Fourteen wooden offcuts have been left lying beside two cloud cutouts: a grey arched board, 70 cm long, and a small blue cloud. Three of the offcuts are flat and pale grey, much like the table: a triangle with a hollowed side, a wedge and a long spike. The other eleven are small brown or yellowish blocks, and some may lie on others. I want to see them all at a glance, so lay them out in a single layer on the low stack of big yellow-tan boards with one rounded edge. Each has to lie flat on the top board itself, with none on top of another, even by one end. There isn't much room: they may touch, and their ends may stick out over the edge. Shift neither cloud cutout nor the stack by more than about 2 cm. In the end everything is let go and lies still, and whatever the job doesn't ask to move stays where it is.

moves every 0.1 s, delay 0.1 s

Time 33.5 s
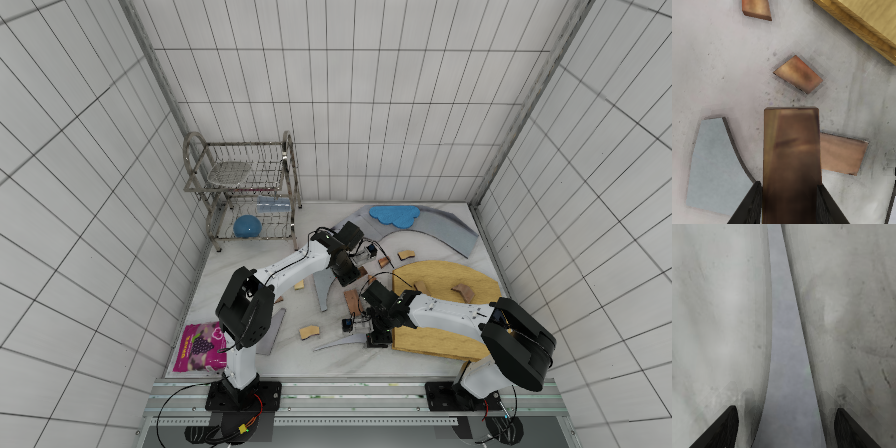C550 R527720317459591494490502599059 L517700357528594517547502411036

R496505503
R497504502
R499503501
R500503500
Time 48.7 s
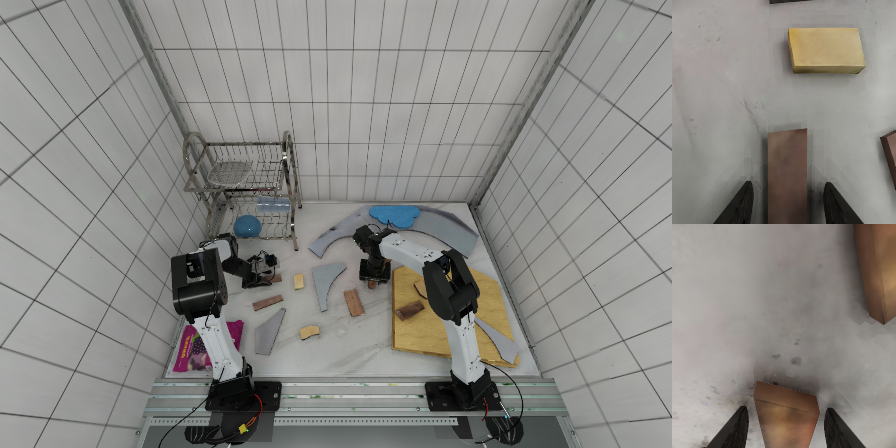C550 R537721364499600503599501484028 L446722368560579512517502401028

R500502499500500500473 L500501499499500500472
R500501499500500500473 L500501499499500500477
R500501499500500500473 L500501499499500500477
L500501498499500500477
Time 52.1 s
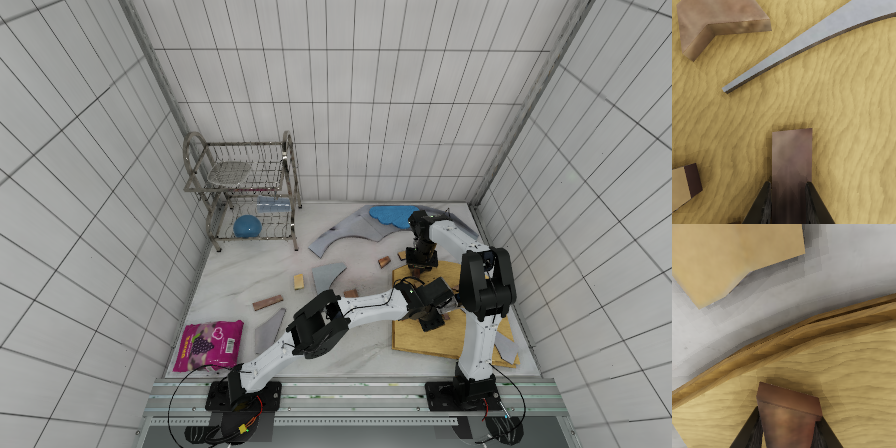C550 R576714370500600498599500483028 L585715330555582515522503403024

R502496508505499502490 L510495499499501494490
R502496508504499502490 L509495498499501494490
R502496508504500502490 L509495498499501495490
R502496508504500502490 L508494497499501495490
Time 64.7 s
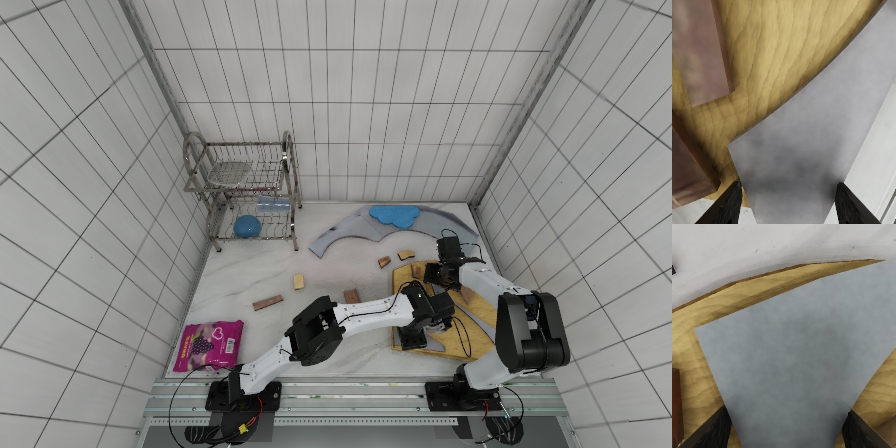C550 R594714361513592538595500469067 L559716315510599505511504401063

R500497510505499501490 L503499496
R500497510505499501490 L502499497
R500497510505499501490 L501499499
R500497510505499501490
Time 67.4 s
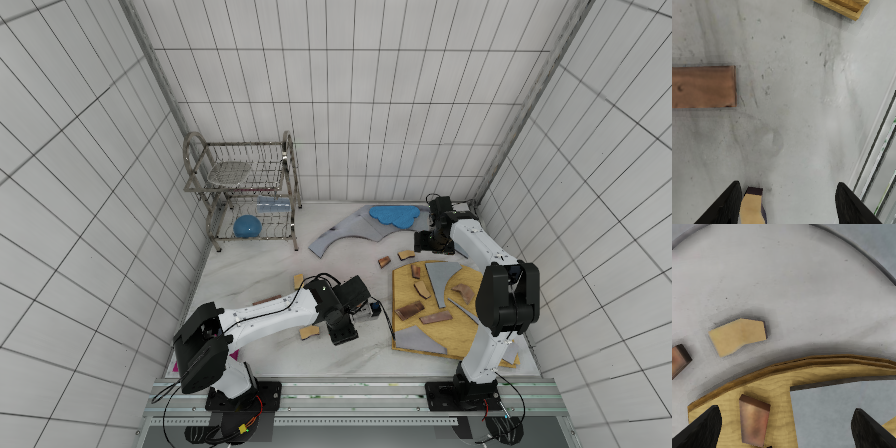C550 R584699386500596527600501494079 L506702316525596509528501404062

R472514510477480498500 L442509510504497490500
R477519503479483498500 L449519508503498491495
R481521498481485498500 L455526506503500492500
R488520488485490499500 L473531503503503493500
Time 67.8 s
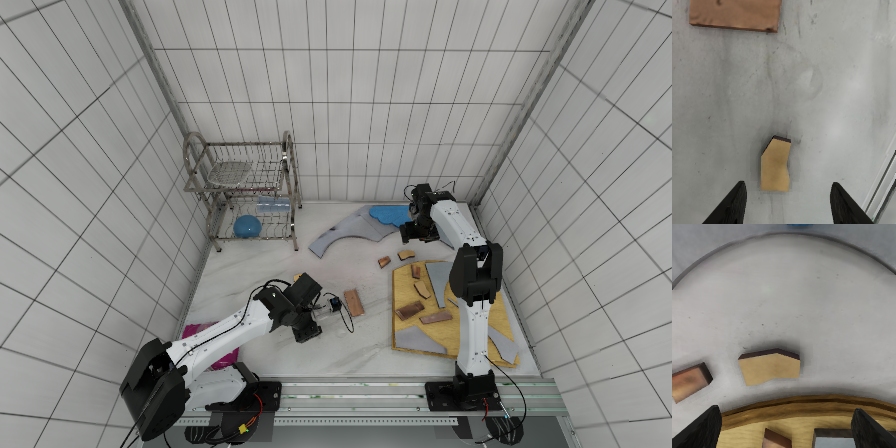C550 R576705396499599513599500511079 L485708319531594513538501407056

R492516486489493499500 L487532503503504494500
R495508486492496499500 L501519504504505495500
R496504489494497500500 L506507506504504495500
R496504490495498500500 L508499508504503496500
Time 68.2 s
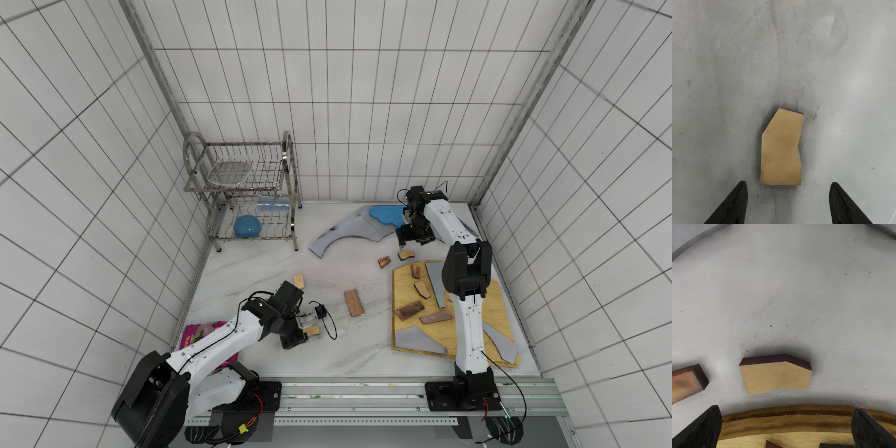C550 R576708395499600507599500516079 L480716318533593513536500407056

R495503492496498500500 L506499506503502497500
R495502492496498500500 L504500503
R495502492496498500500 L503501502
R496502493496499500500 L502501501
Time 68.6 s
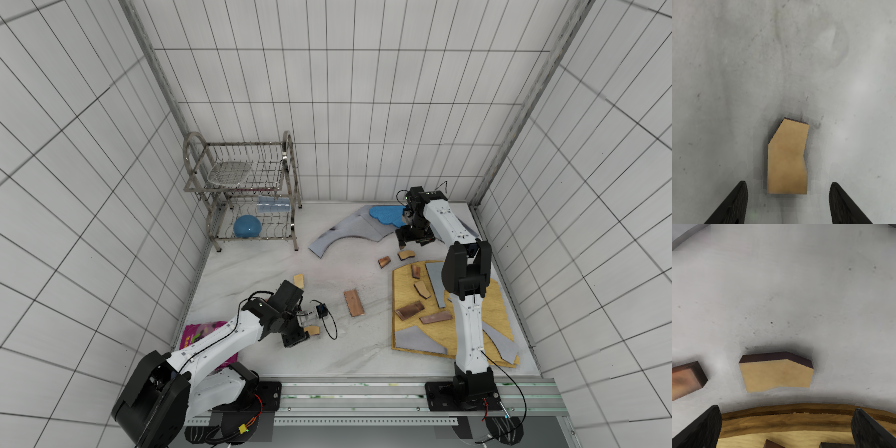C550 R575708394499600505599500517079 L482715320536592515534502406056

R497501496
R499499498
R500498500 L499501499
R500498500
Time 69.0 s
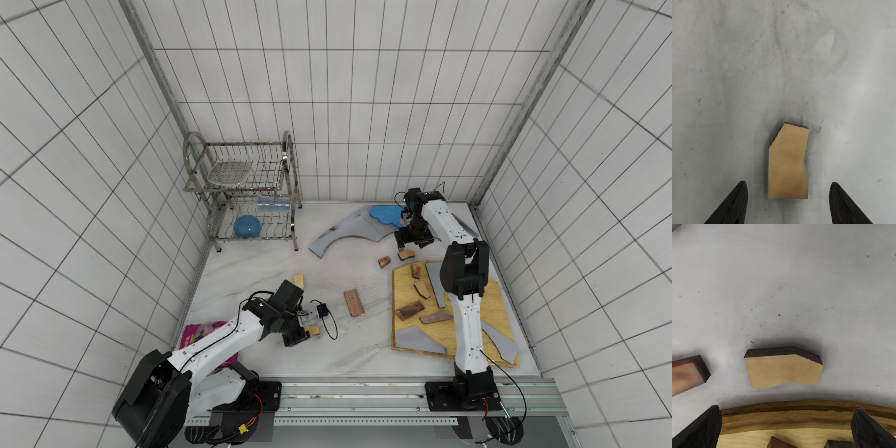C550 R574709392499600502598501517079 L482716320536592515534502406056

hold
hold
hold
L499501499
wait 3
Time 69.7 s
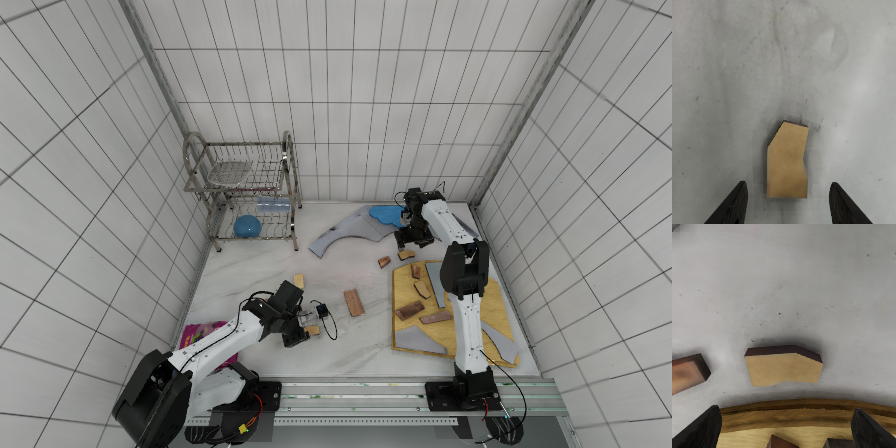C550 R574709392499600502598501517079 L482716319536592515534502406056

hold
hold
hold
L500500501
R500499501
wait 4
R500505501 L500506501
R500512501 L500512501
R500518501500500500505 L500516500
R500523499499500500505 L501516501
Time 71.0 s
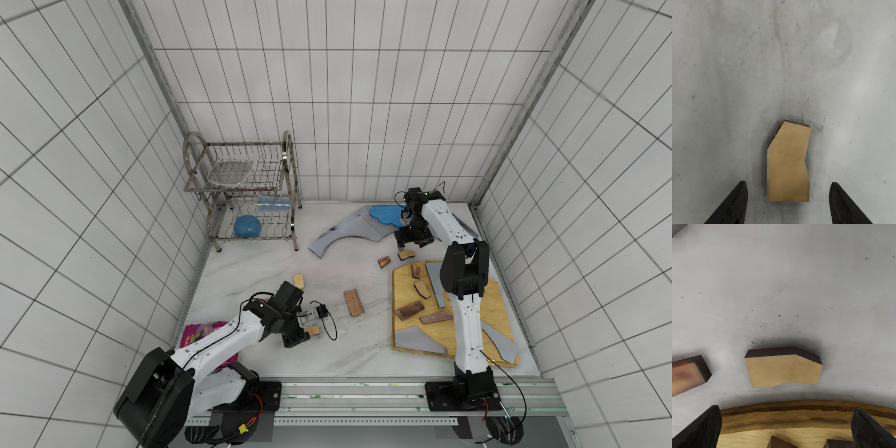C550 R574710393499600502598501517080 L481718319535592514534501406056

R500522499 L502512503
R500521500 L503509504
R499520501 L503506504
R500521500 L503504503
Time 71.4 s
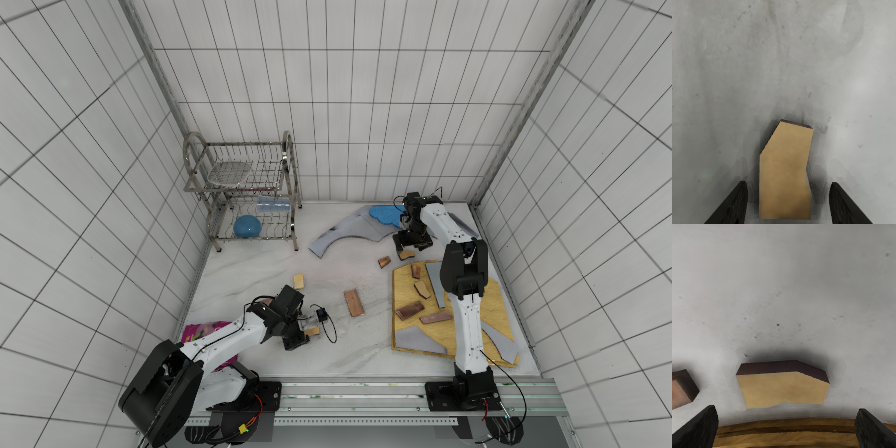C550 R574715393499600502598501517084 L481723319535593514534501406056

R500519500 L502503502
R500520498 L501502501
R500517497 L500502500
R500516497 L500502499
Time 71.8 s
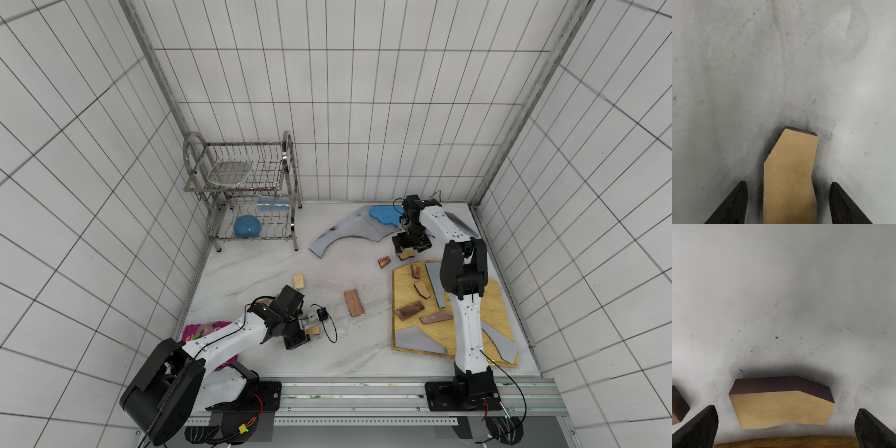C550 R574718393499600503598501517084 L482723320536592515534502406056

R500513497 L499502499
R500511497 L499502499
R500511496 L499502499
R500511495 L499502499
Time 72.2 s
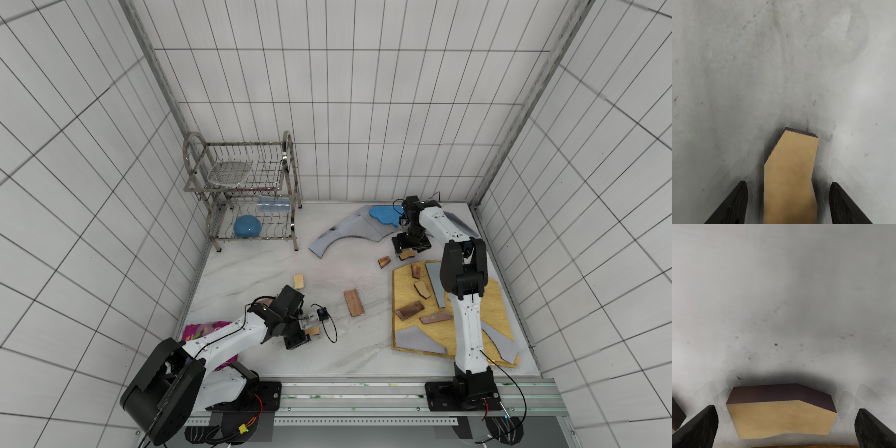C550 R574719393499600504598501517084 L482723320537592515534502406056

R500511495 L498502499
R500511495 L498502498
R500509495 L498502498
R500507497 L498502498
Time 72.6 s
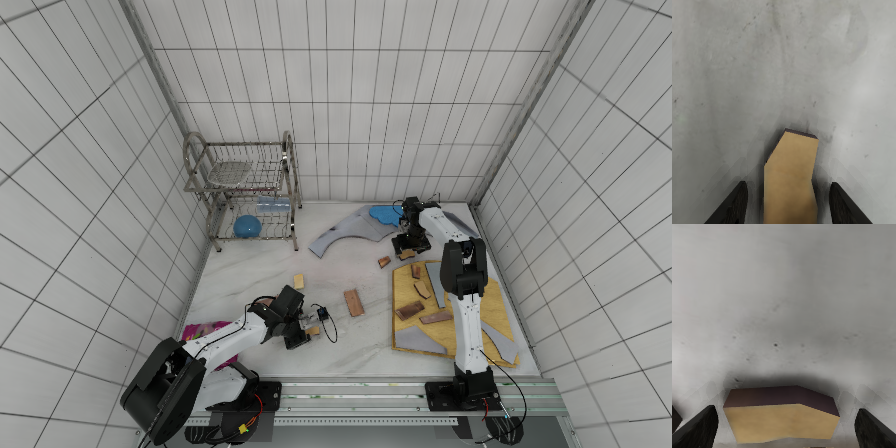C550 R574721393499600502598501517084 L482723320537592515534502406056

R500504499 L498502498
L498502499
L498502499
L498502498
R500500500500500500460 L498502499499500501460
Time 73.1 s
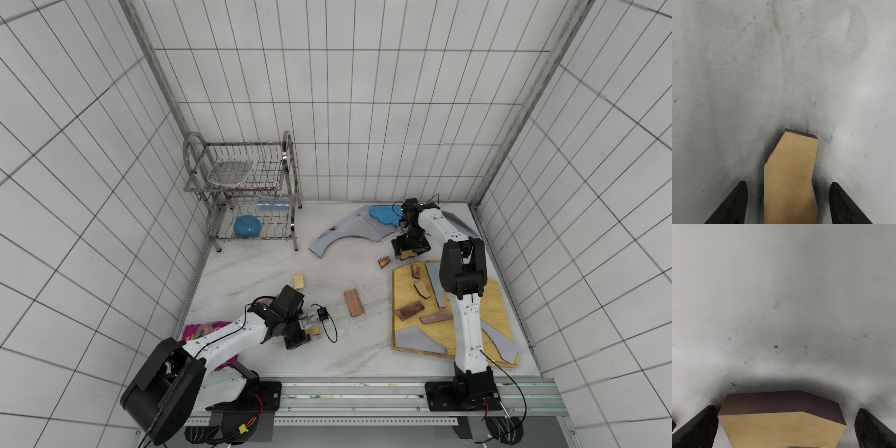C550 R574721392499600502598501517084 L482723320537592515534502406056

R500500500500500500460 L498502499499500501460
R501500500500500500460 L498502498499500501464
R500500500500500500460 L497502497499500501470
R501500500500500500460 L497502497499500501470
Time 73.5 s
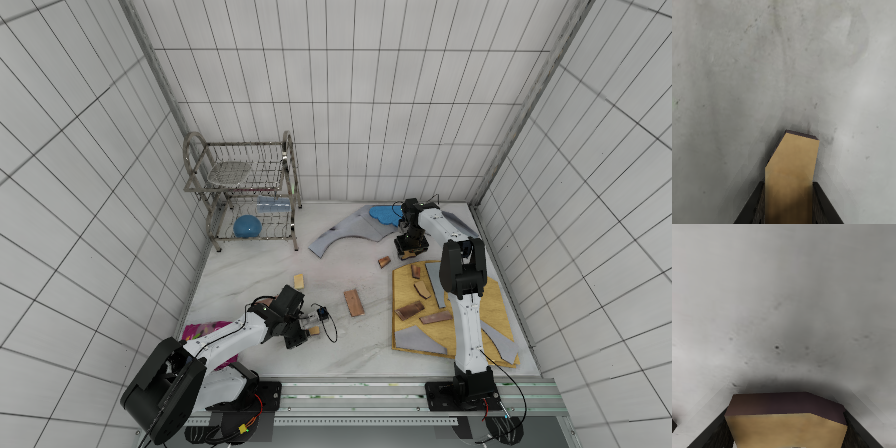C550 R574721392499600502598501517061 L483723320537591516534502406031

R501500500500500500460 L497502497499500501470
R500480501503500500490 L499488499500500499490
R500459502505500500490 L500473500502500498490
R502440498505500500490 L506456502502500498490
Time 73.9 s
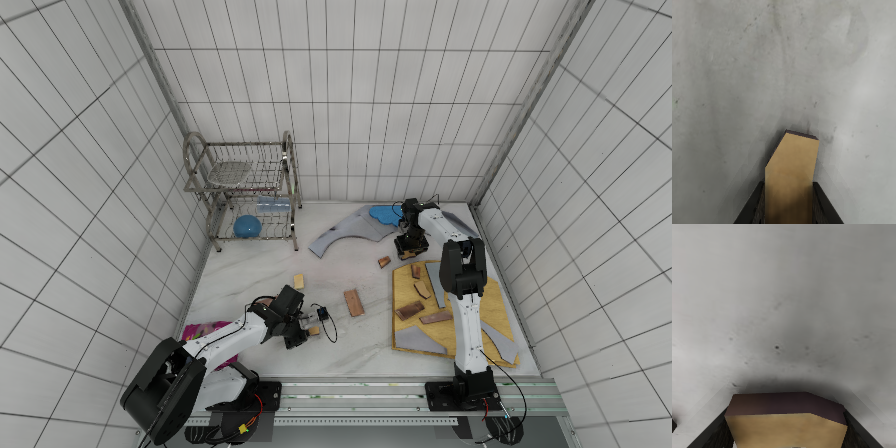C550 R574721392499600501598501517061 L481722319536592514534501406031

R503421494506500501490 L516440508504500497490
R509421478505500500490 L533438517504500496490
R515427461504500500490 L543446517502499497490
R523448441 L553462519
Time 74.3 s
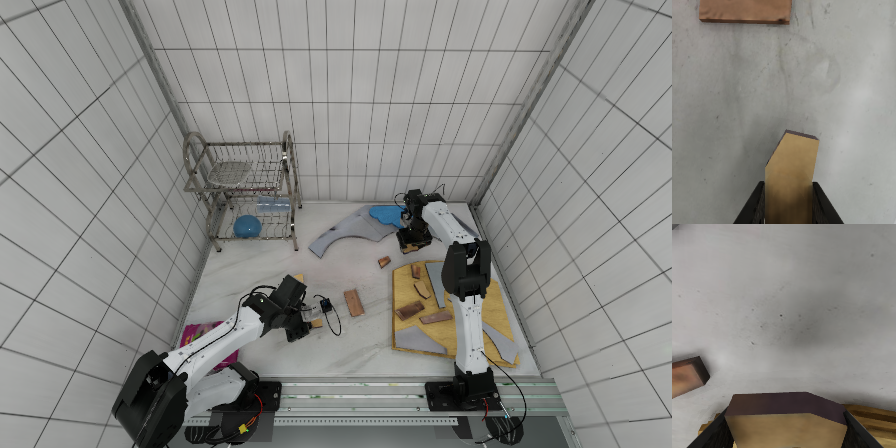C550 R575705389498600504598501517061 L489706323539591516531504405031

R528469431 L559472522499496499490
R533485429502500500490 L565480527500496498490
R532490437505499500490 L570482531502495497490
R530490441507499500490 L573484533503495496490
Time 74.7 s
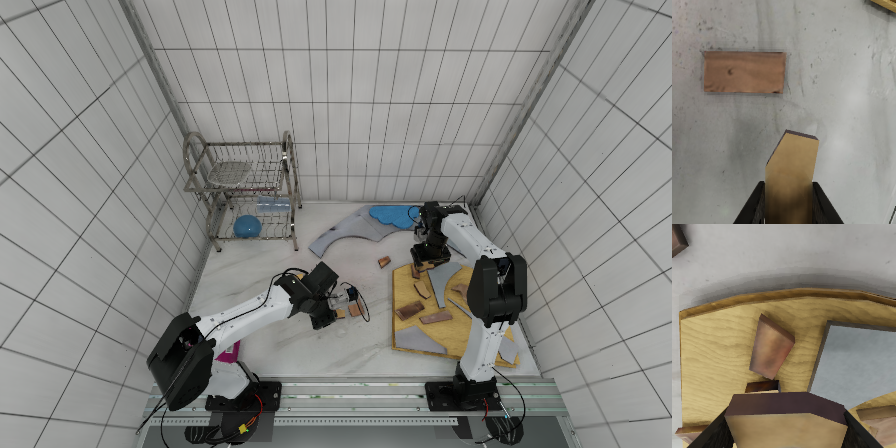C550 R584702362499600497599501516061 L507704328535593511530500405031

R529490441507498500490 L576484534504495495490
R529490440507498500490 L578484535504496495490
R530491438506497500490 L578485534504496495490
R529493436505497500490 L575488531503497495490
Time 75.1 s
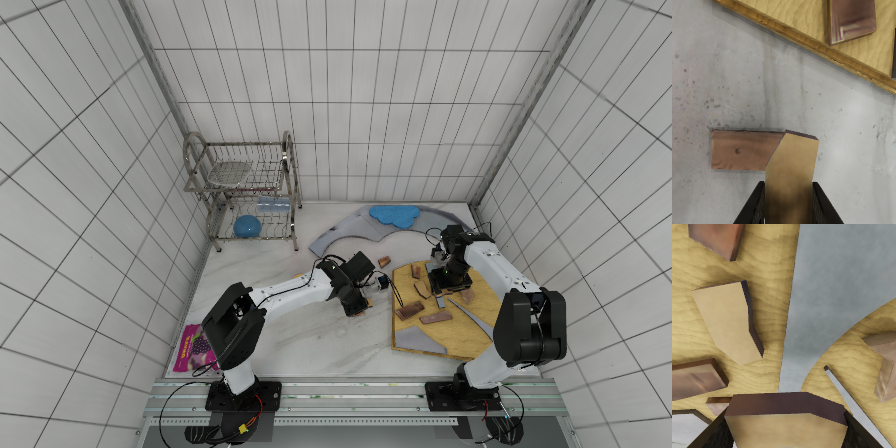C550 R593702339499600498599502515061 L531704338535593513532501405031

R528495435504497500490 L571491528502497497490
R526500437503496500490 L565495524502497497490
R524504437501495500490 L562498522502497498490
R517513450500494500490 L546506515501498498490
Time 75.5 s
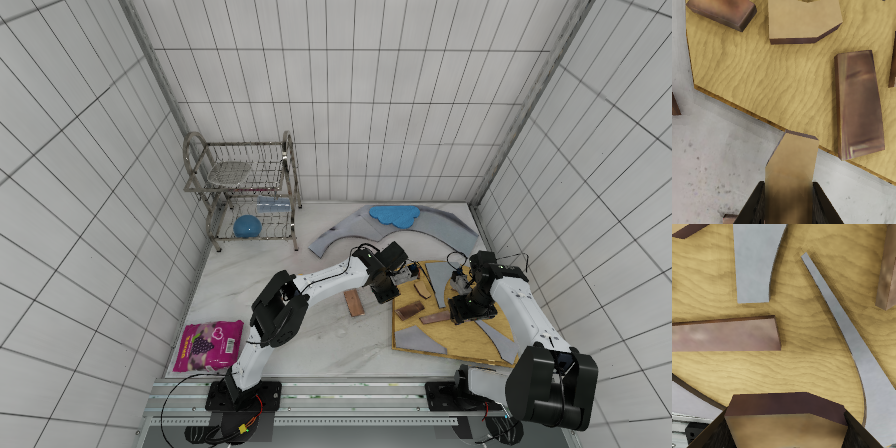C550 R602703319499600501599501512061 L552706347536592514532502405031

R511519462500494500490 L535511511501498498490
R505520480501494500490 L518513505
R503518493503495499490 L512510503501498498490
R503512503505496498490 L512504503502498496490
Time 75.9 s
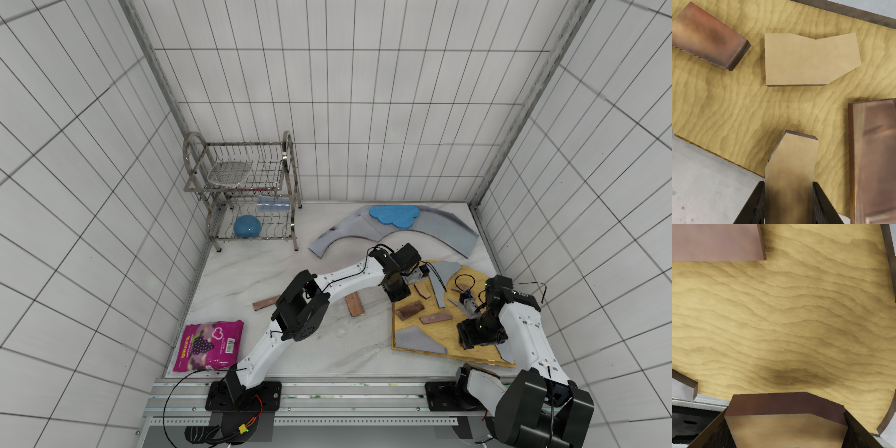C550 R604711308497600496599504515061 L557714349533593513533501406031

R503509505505497498490 L513502503503499495490
R503505505505498498490 L512501503503499495490
R503503504504498498490 L513499503503499495490
R502501503503498499490 L512497503503499495490
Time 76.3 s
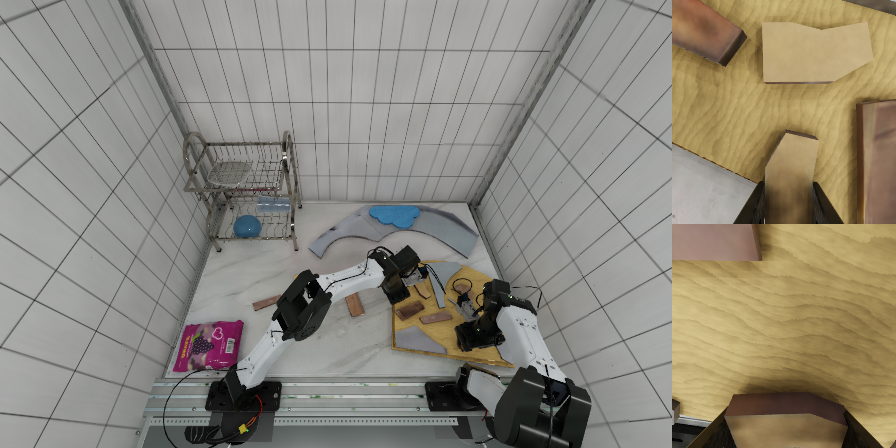C550 R605714309498600499599502516061 L558715349534593513533501406031

R502499502503499499490 L511497502502499496490
R502498501 L510497501502499497490
R501498500 L509497501502499497490
R501498500 L509497501502499497490
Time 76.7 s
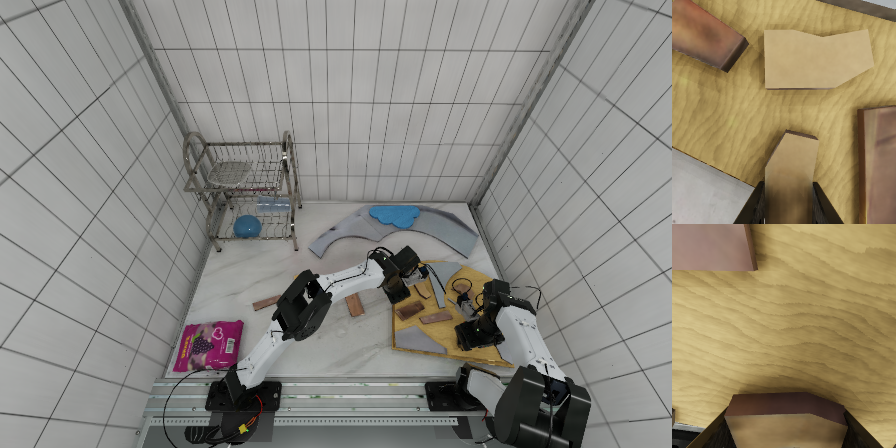C550 R605714309498600500599502517061 L558715350535593514533502406031

R501498500 L509497501501499497490
R501498500 L507497501
L505497502
L503497502
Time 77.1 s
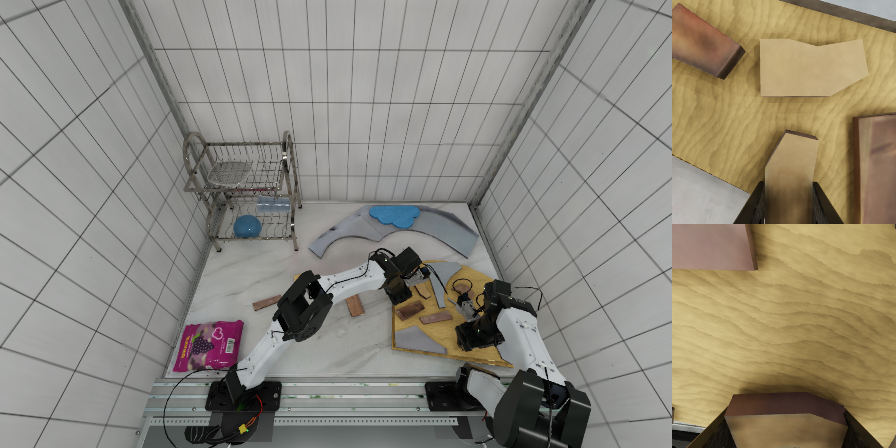C550 R605714309499600502598501517061 L560716349536592515534502406031

L503496502
L503496502
L502496502
L501497501
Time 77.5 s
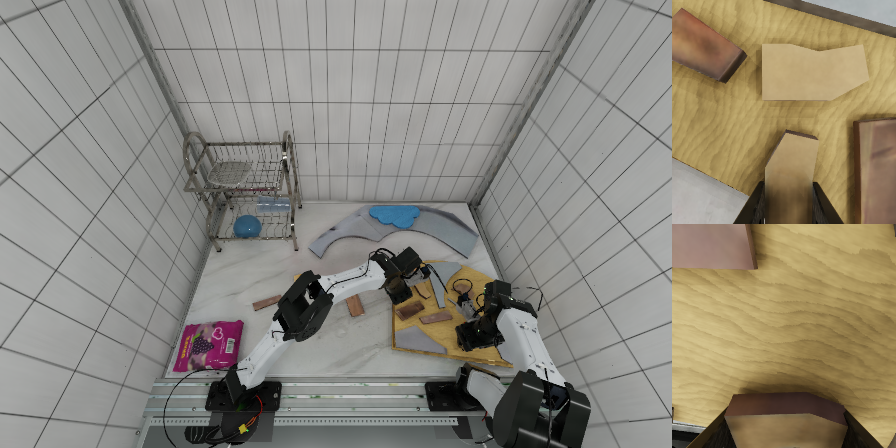C550 R605714309499600502598501518061 L561715350537592515534502406031

L500498500
hold
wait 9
R500500500499500500525 L500499500500500500526
R500500500499500500525 L500498500500500500526
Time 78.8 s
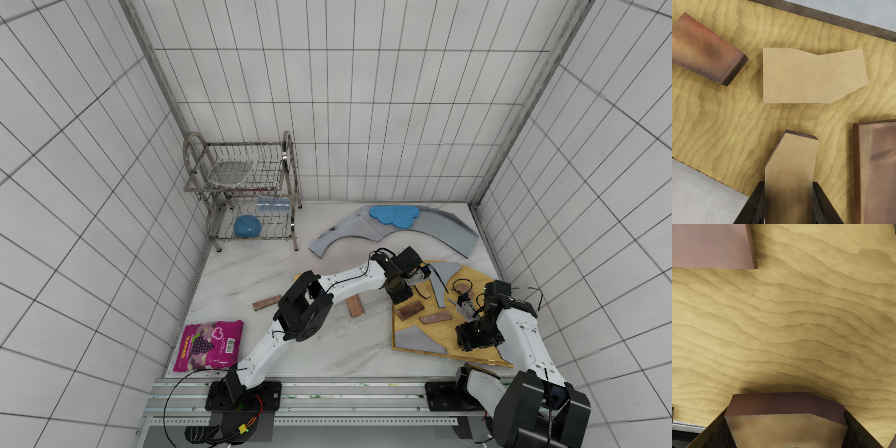C550 R605714309499600502598501518062 L561715350537592515534502406034

R500500500499500500522 L500499500500500500522
hold
hold
hold
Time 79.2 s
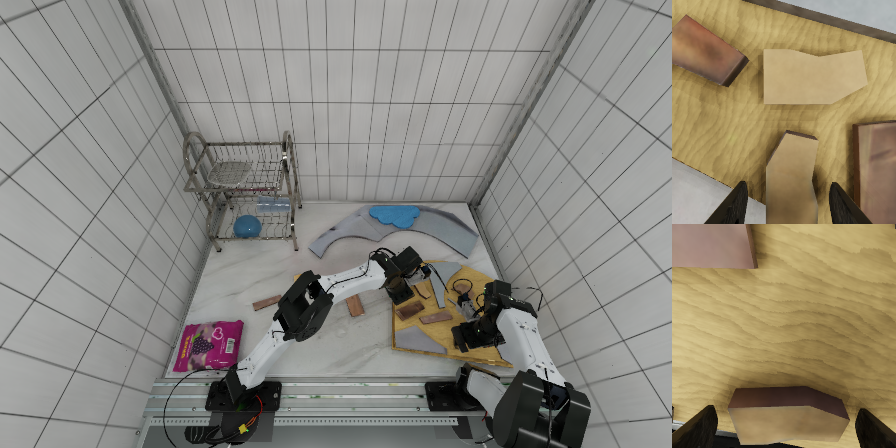C550 R605714309499600501598501518084 L561715350537592515534502406056

R500485501502500499500 L500477500501500498500
R501471502505500498500 L501455500503500496500
R491461507505500498500 L490447502503500496500
R481458511504499499500 L479445503503501496500
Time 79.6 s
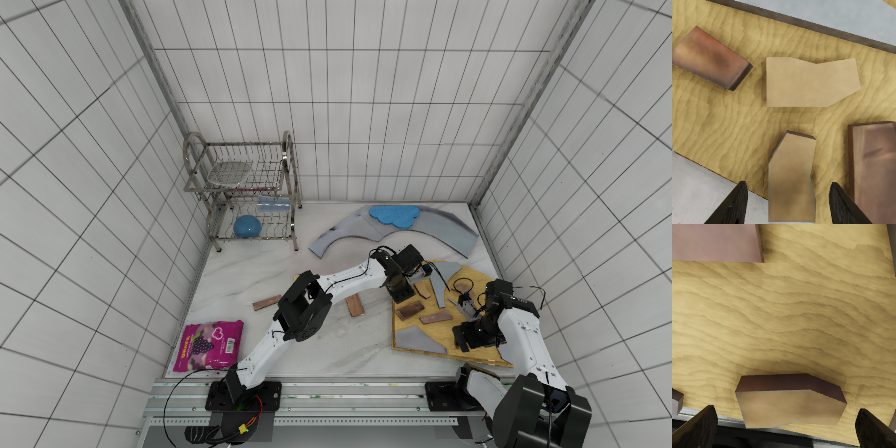C550 R605708310500600505598499517084 L561709350539591516534502406056

R459469515501499501500 L456456505503501495500
R445478518499501502500 L437471509502502496500
R434488523498504503494 L422490513502502496506
R432492528499507502494 L425496518504503494506
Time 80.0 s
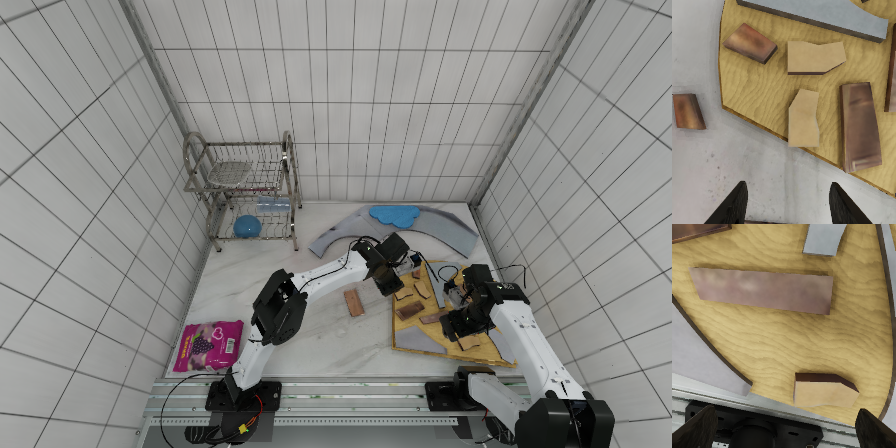C550 R588700316498600503596501529082 L543699352541590517536502407058

R430494533501510502494 L429499516505504493506
R427495537503510502500 L433498515505506491500
R425495541505509502495 L434497514506507491505
R424496542505507502500 L433498514505508491500
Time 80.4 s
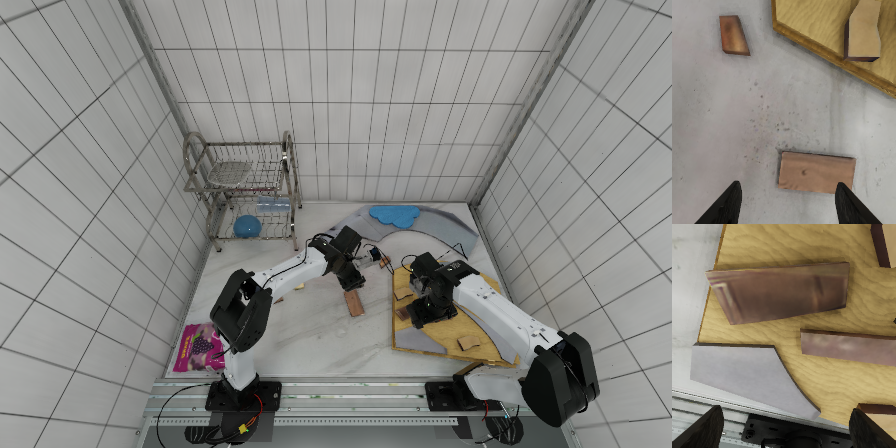C550 R565700324500600499596501529075 L517701358544588518537501407065

R424498541504506502500 L433500512505508492500
R425499539504505502500 L434502509505509492500
R428505536503504502495 L437508506504509492505
R431509533503503501495 L441511504503510492505
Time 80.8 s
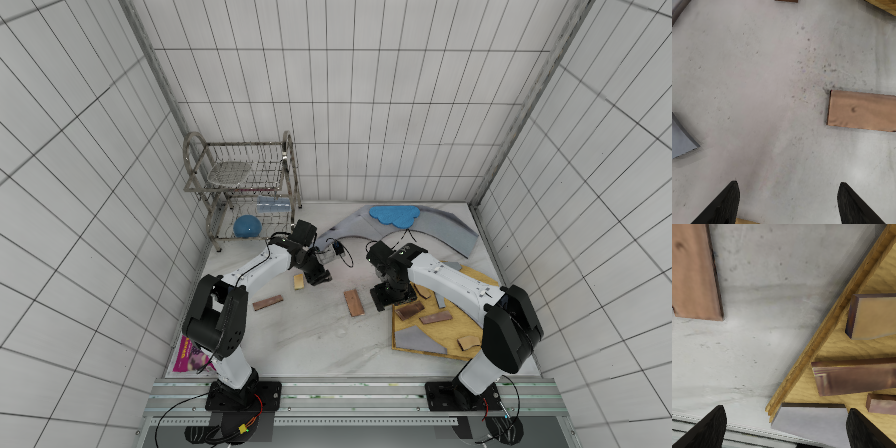C550 R544700335499600500596501528072 L495702363548585520537501407068

R440519528503502501495 L449519501503510493500
R447526524 L456527497502510493500
R464531517 L473538492500509495500
R474533514503501502500 L486543492499508496500
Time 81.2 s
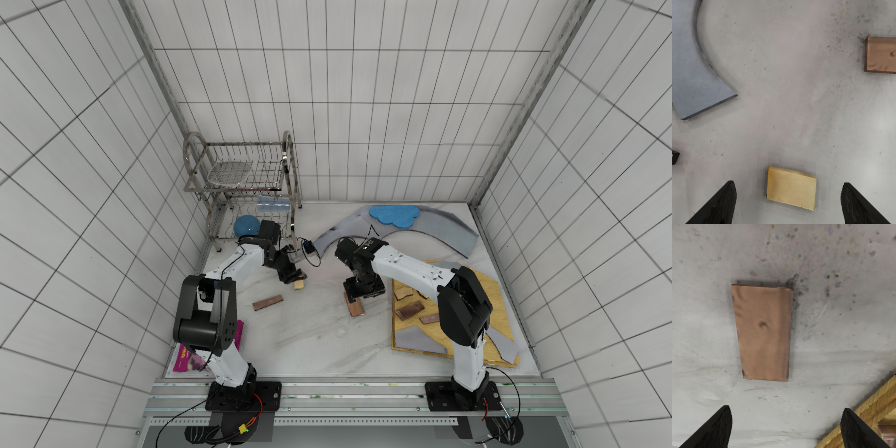C550 R524709343500600499596500528066 L474708367553582522535502406071

R485521510503501502500 L498530493500507496500
R489511508503501502500 L503515495501505496500
R493506504 L504505496502504496500
R494505503 L503504494500502497500
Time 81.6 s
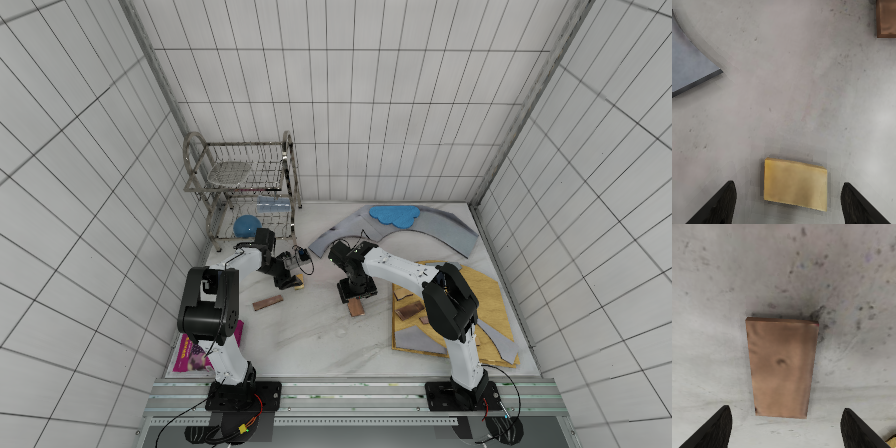C550 R522713345498600501596502527066 L473714367555581520531503405071

R495505503 L502505492499502497500
R495505502 L502506491498501498500
R496504502 L502504493
R497502502 L501502497
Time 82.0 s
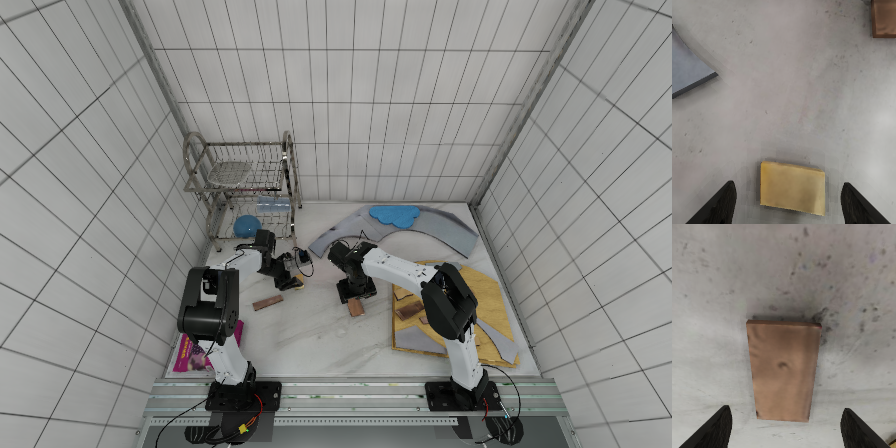C550 R521714345498600500596501527066 L473715365556581519530501404071

R499500502
hold
hold
hold
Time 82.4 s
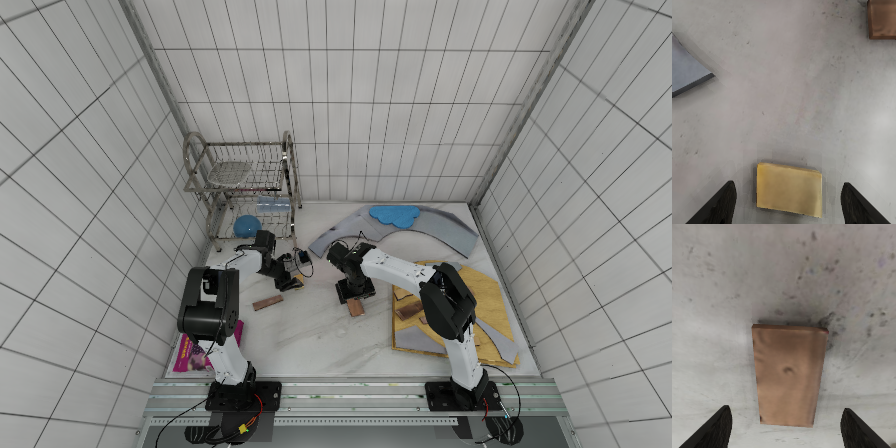C550 R520715345498600501596502527066 L474715365557580519529501404071

R501505501 L499506499500500500505
R501511501 L499512499500500500505
R501516501 L500516500
R503520499 L500517502
R503518499 L500516502
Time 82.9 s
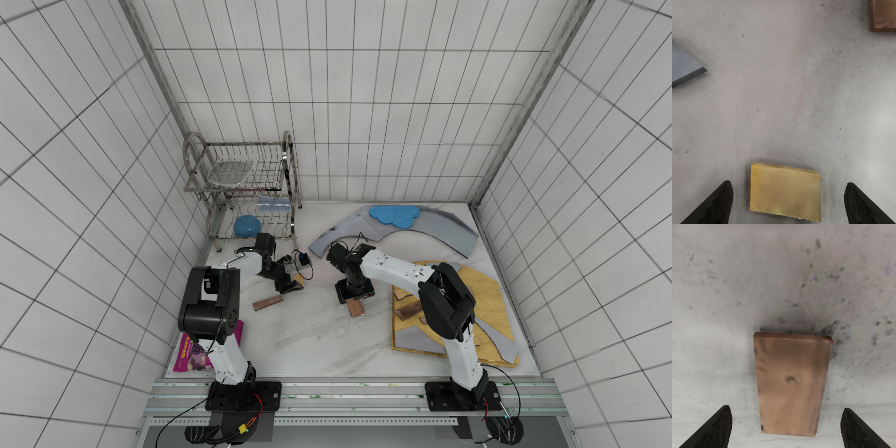C550 R520717345498600501596502527066 L474719365557580518529501404075

R502515499 L500513502
R502511500 L500510502
R502509499 L500507502
R503507498 L500506502
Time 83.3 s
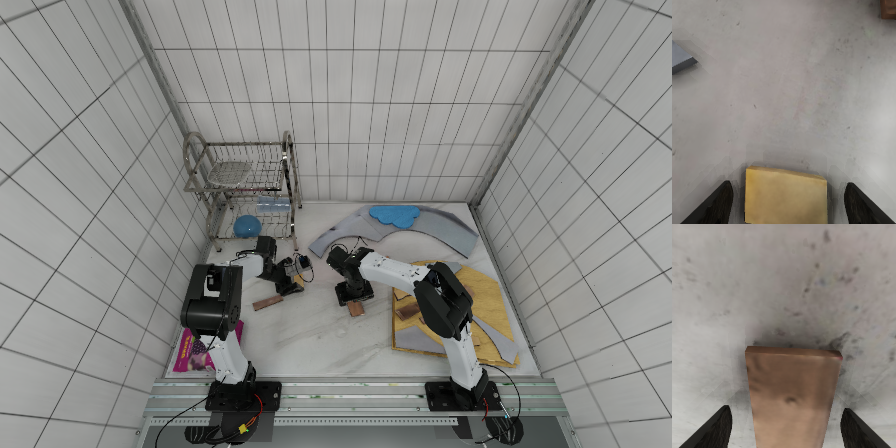C550 R520720346497600502596502527066 L474722365557580519529502404075

R504506498 L500504501
R504505498 L500504500
R504505498 L500504500
R504505497 L500504500
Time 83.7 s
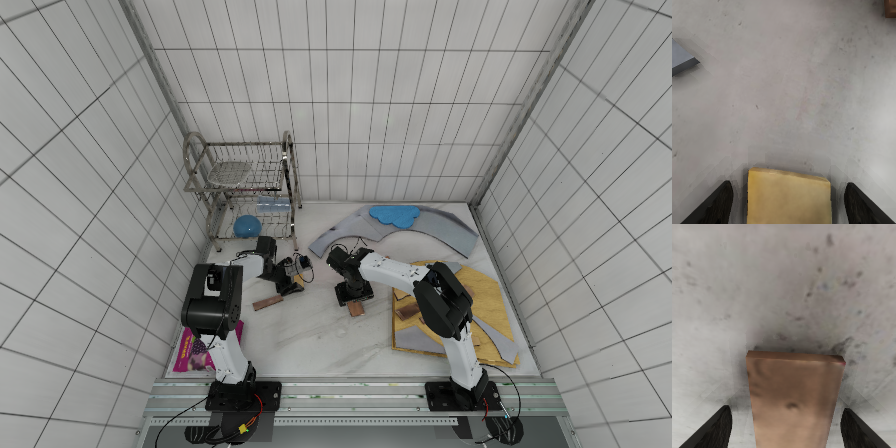C550 R520721346497600502596502527066 L474722365557580519529502404075

R504504498 L500503499
R503502498
R502502499
R502502499
R502502499
R502502499
R502502499
R502502499
R502502499
R502502499
R502502499
R502502499
R502502499
R502502499
R502502499
R502502499499500500460 L499501500499500500460
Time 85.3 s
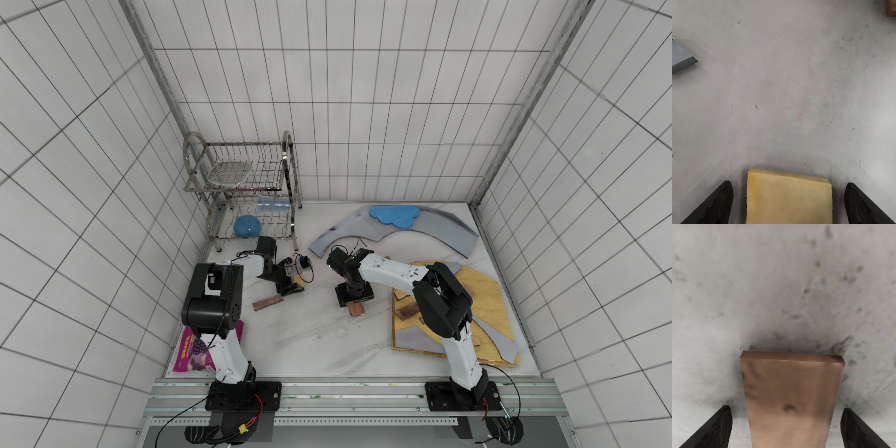C550 R520721345498600502596502527066 L474722365557580519529502404075

R502502499499500500460 L500501500499500500460
R502502499499500500460 L499501499499500500460
R502502499499500500460 L499501499499500501460
R502502499499500500460 L499501499499500501460
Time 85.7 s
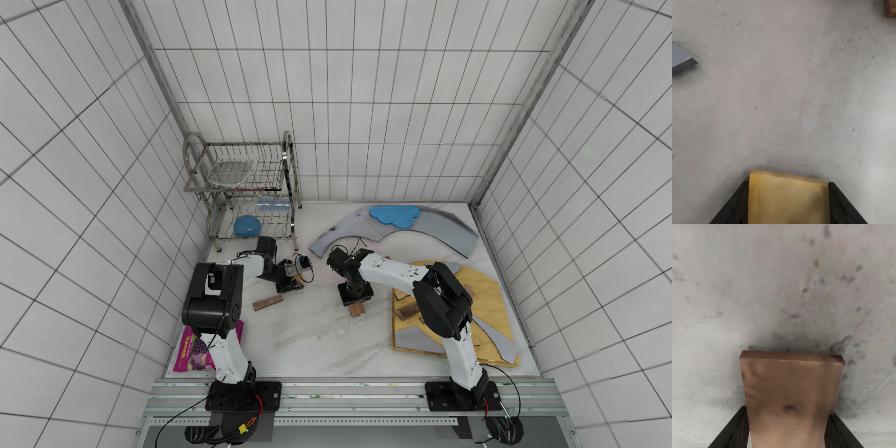C550 R520721345498600502596501527045 L474722365558579519529502404052

R502502499499500500460 L499501500499500501460
R501482500501500501490 L499485501501500500490
R500462501503500503490 L500468502504500499490
R509444503503500503490 L506451503504500499490
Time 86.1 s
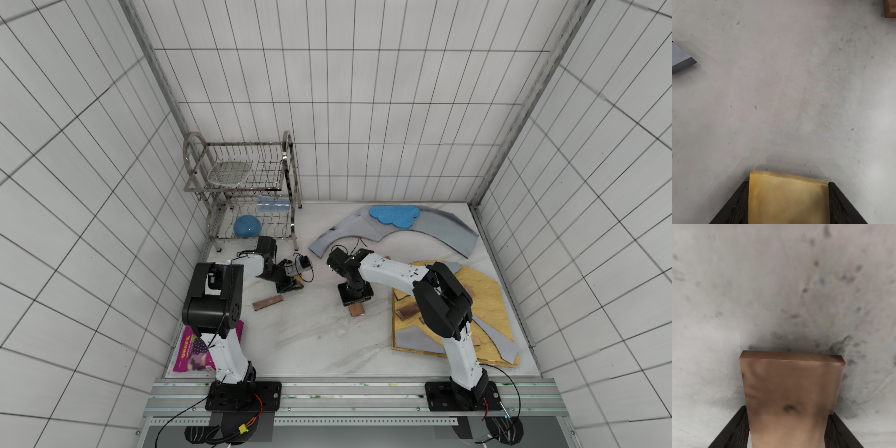C550 R521721345499600502596501527045 L474722364558580517529499404052

R518426505503500504490 L512435505506500499490
R535423510505499505490 L528431509508500498490
R553431513505499504490 L543437505506500498490
R571451511503499502490 L556454501503499498490
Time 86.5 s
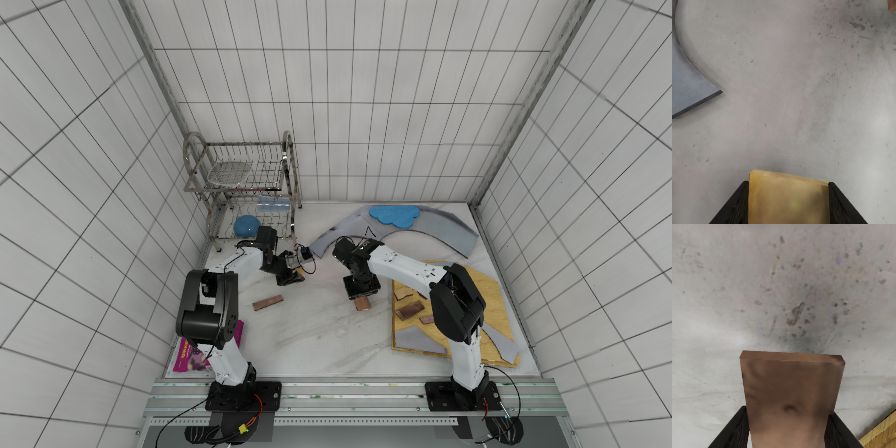C550 R529705348496600504597503525045 L480707366558579519527503404052

R578470507 L561464502502497498490
R580484506500496499490 L563472506502496497490
R578487508501495500490 L566477511503495497490
R576487511503494501490 L569483516504494497490
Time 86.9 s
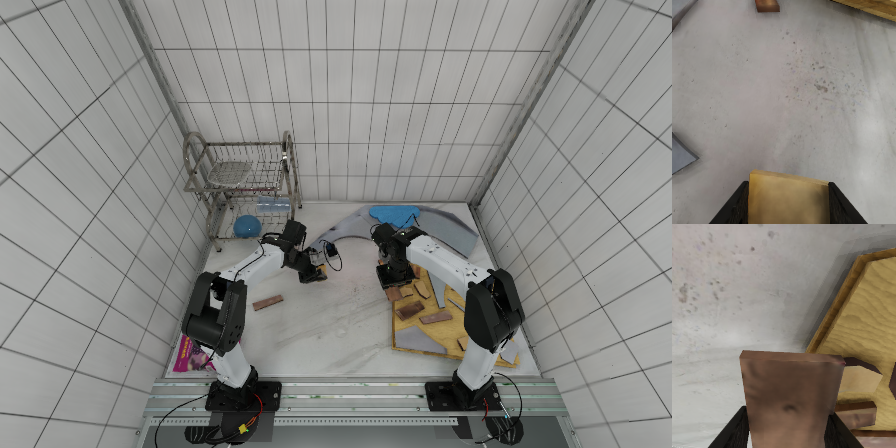C550 R556702350499600501598500521045 L501701363558580514524500403052

R575487513504493502490 L571488517504494497490
R574487514505492502490 L572487517505494496490
R574487515505491502490 L573484519506494496490
R573488515505491502490 L574483519506494495490
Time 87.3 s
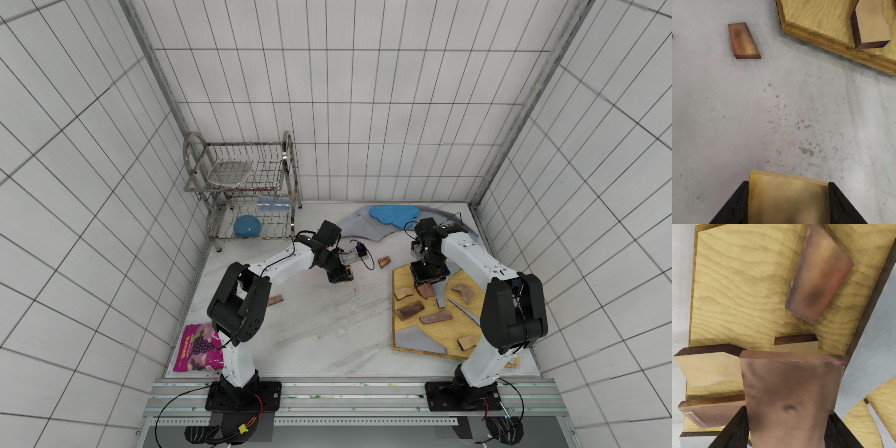C550 R583702353499600499598501520045 L523704363555582512525498403052

R574488516505491502490 L575483519506494495490
R573490517504491501490 L573485516505495495490
R573491520504491501490 L571487514505495495490
R569496519504491501490 L565491511504495496490
